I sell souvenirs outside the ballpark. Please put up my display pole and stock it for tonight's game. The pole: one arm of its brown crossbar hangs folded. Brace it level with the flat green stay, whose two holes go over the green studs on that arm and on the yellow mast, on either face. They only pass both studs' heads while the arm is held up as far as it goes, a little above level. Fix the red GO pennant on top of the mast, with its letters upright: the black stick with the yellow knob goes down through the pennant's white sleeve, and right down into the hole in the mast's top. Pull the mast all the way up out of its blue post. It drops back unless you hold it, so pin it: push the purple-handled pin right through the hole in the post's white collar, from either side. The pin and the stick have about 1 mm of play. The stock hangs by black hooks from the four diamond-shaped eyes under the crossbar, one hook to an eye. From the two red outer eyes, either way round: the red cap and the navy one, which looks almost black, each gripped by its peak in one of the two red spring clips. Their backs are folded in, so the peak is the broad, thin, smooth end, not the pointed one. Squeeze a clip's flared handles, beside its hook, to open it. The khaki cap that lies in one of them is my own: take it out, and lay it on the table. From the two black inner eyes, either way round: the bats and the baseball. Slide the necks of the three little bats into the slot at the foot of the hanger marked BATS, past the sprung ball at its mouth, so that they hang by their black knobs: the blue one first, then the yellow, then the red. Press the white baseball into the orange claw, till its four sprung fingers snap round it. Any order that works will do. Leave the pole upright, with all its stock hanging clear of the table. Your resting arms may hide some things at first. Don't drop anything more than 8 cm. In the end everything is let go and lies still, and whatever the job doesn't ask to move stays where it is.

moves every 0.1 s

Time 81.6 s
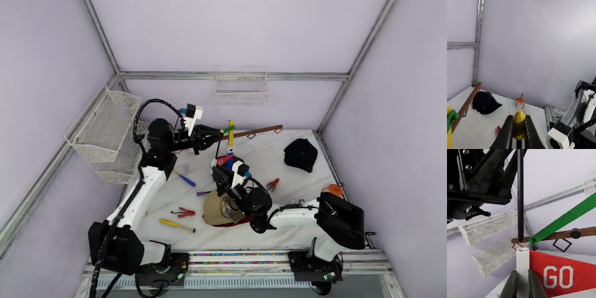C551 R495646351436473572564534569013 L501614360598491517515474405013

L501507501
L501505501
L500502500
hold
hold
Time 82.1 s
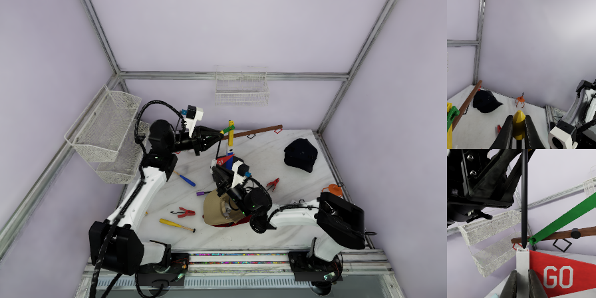C551 R495646351436473572564534569013 L501616360598491518515473405013

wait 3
L498501499
L495503500500500499500
L494503500
L496501500
L496499500
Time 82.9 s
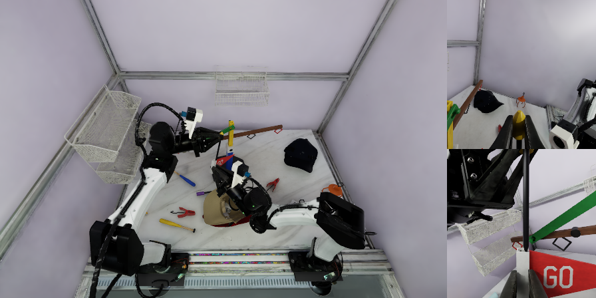C551 R494647351436474572564533569013 L501617360598491518515474405013

L497499499
L497500499
L497500500
L497499499
L499499499
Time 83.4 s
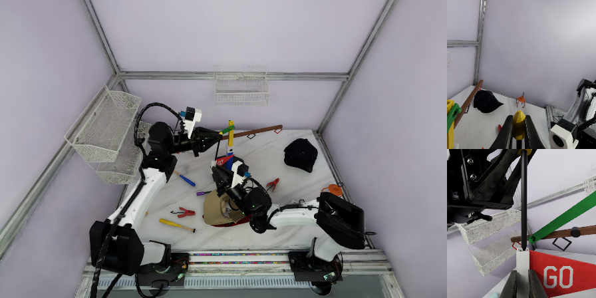C551 R494647351436474572564533569013 L500617360598491518515473405013

hold
hold
hold
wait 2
L499500499501500499508
L498500498
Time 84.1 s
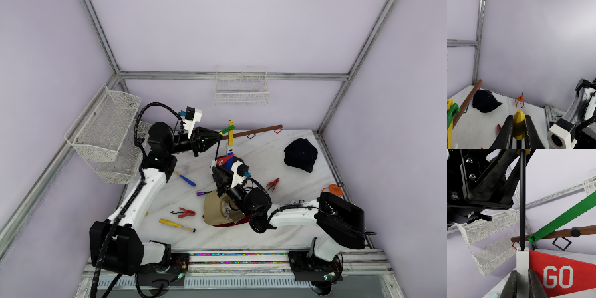C551 R494647351436474572564533569013 L500617360598490518515473405013

L498503499
L497505500500501499500
L498508500
L498511500
L499511499
